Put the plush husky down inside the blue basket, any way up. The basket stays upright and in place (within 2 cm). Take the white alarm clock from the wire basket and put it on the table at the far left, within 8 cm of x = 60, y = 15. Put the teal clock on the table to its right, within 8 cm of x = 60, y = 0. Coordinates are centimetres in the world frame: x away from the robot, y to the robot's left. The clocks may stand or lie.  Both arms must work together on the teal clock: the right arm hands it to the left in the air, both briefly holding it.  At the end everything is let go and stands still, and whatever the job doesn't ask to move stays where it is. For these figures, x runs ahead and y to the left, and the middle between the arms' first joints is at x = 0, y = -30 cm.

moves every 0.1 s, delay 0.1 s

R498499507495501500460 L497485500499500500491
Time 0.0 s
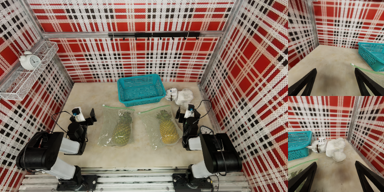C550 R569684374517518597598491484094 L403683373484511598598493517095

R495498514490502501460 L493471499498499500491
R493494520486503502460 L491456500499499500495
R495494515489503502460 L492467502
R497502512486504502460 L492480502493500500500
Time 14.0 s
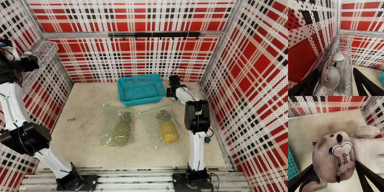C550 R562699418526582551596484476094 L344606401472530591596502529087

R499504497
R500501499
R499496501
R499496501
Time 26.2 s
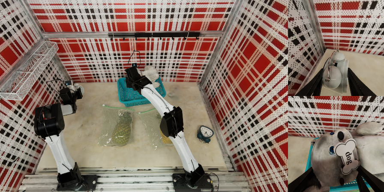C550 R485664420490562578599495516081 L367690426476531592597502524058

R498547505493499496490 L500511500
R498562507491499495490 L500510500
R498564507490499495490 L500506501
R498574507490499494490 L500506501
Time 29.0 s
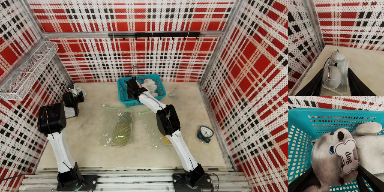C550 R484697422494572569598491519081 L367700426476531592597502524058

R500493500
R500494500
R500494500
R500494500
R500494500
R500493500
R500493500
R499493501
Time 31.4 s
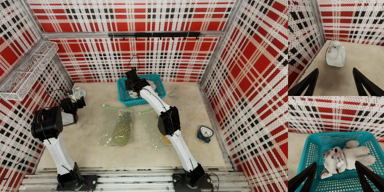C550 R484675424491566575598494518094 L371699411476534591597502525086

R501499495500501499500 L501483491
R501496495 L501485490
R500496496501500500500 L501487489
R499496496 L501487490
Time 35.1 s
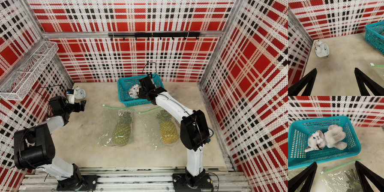C550 R509671399500571570600495505094 L387682394505549587599509489094

R536508473494507501500 L524477487494516502500
R529506480495506501500 L520479489496513501500
R529505479494506501500 L524480490496514501500
R530508476493506501500 L529483491495516500500
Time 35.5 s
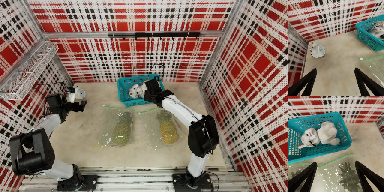C550 R518670393503573569600496500094 L391678391513553584597510478094

R536512470491506500500 L533480492494518500500
R529511476492505500500 L529480494496515500500
R528509476492504501500 L532480493496515500500
R528511474492504501500 L534482492495516500500
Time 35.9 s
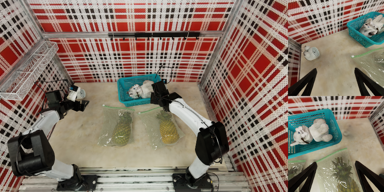C550 R528670386507574566600497494094 L397674389523558578593509465094

R534514467490505501500 L538480493495518500500
R527512474491504501500 L531482495497514500500
R525510474491504502500 L531486494495515499500
R527512473491504502500 L533489493493515499500
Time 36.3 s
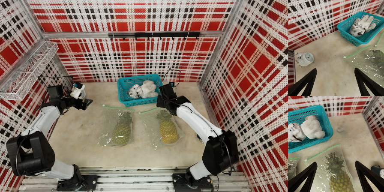C550 R538669378510576564599497488094 L407669388534562571587509451094

R533515467489505502500 L537485494493518499500
R525513473490504502500 L531490495494515498500
R524511473491503502500 L531494493493515498500
R525513471490503502500 L533495491492515498500
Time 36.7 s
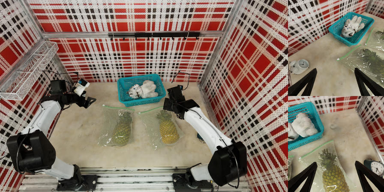C550 R547669371512578561598499482094 L415664388542564564579508440094

R532516465489504502500 L538490492492517497500
R525513472490503501500 L532491493494515497500
R523513472490502502500 L532491492493515497500
R524513471489501502500 L533492491492515497500
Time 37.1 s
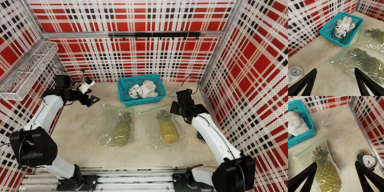C550 R557669363515580558597500475094 L424661387550567555571504429094

R529515466488502502500 L539489491492518496500
R522513472489501502500 L533491491493515496500
R520513472489500502500 L532491489492515496500
R522514470488500503500 L534491489492515496500
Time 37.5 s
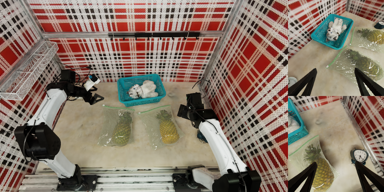C550 R566669356517582555595500470094 L432658387557568545561501421094

R528515465488502504500 L539488489491517495500
R520513471489501503500 L533491489492514496500
R518515472489499504500 L533491487491515495500
R520518472489499505500 L534491486491515495500
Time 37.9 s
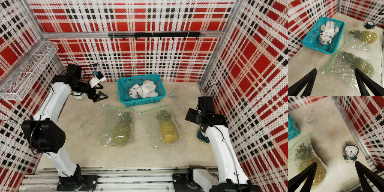C550 R576669349520584551593500463094 L441654386563569535550498413094

R527520468488501505500 L540488487491517495500
R517517475490500505500 L533492486491514495500
R512525485490498506500 L521497486492510496500
R513534491490499507500 L510502487492505497500
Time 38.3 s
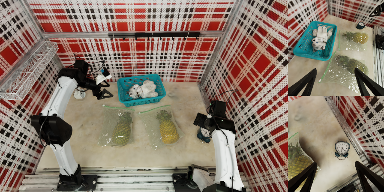C550 R586671340522587544591499458094 L451650385569569522536493407094

R518541493490501507500 L506502491494503497500
R514533497493501506500 L506501494495502497500
R509528504495499505500 L506500496496502497500
R506524508497499505500 L506500497497502498500
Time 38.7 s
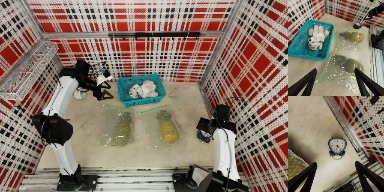C550 R592681337521591536589498454094 L452650383570569518534489407094

R506525509497499505500 L504500498
R505524506497500505500 L502500498
R504521505497500505500 L502499499
R503518505498500504500 L501500500
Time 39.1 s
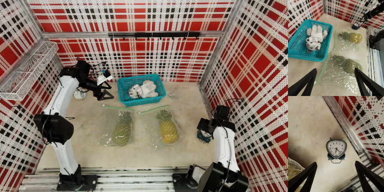C550 R595686339520592535588498453094 L453650383571568516533487407094

R501517504497499504500
R500517503497499505500
R501517502497500505500
R501518501496500505500
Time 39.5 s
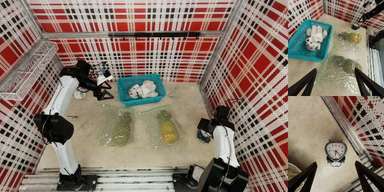C550 R596688341521591535588499452094 L453650382571568515533487407094

R499516500496500505500
R498513500496499505500
R497511499497499505500
R497511498497499505500
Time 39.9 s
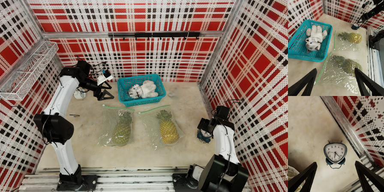C550 R598690341521592534587499451094 L453650382571568515533487407094

R497511498497499505500
R496511498496499505500
R496510498497499504500
R496506498498499503500
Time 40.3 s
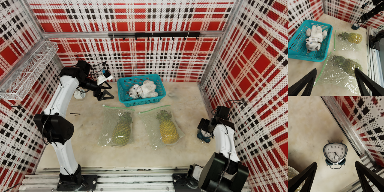C550 R598692342519592533587500451094 L453650382571568515533487407094

R497502498
R498501498
R499501498
R499501498
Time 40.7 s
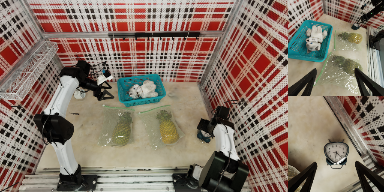C550 R597693342517593533588501452094 L453650383571568516533487406094

hold
hold
hold
hold
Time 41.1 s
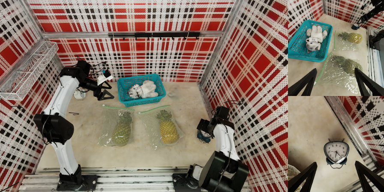C550 R597693341516593532588501452094 L453650383571568516533487406094

hold
R504509504
R507518508500502500500
R509526511
R510525514502502499500
R510514515504502497500
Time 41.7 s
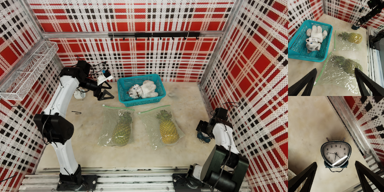C550 R597698341515595529588501452094 L453650383571568516533487406094

R510509516505502497500
R510507515505502497500
R509510513504501498500
R507510511503501498500
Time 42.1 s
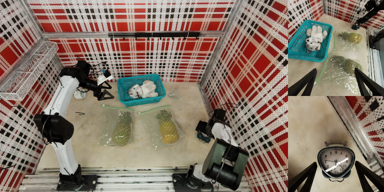C550 R599705344515594529587501451094 L453650383571568516533487406094

R507506509503501498500
R506504509503501498500
R506504509503501498500
R506506508503501498500
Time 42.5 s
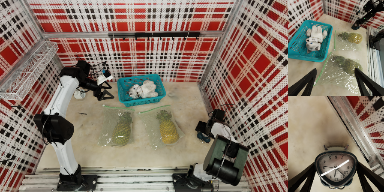C550 R600707345515594530587501451094 L453650383571568516533487406094

R506507508
R505505507
R505502507
R505500506
